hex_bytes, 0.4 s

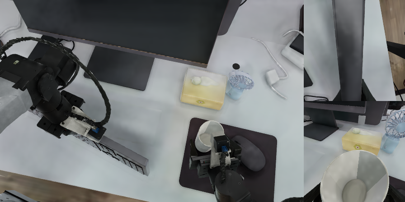R 157 745 199, -14 33 93, 99 -1 16, 92. L -190 662 211, 15 98 -9, -48 -1 -88, 20. Camera 811, 0 92 39, 100 0 0

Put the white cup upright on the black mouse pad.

B978F053A83465D8370077744308438997E463CE9A
